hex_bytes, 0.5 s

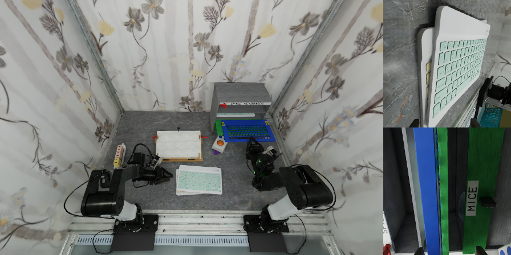R 342 719 485, 0 3 100, 0 100 -3, 39. L -106 824 315, 86 50 11, 49 -87 7, 39. Camera 878, 1 78 63, 100 -2 0

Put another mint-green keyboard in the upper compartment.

7CE80563573473472E93B800800800800800800963
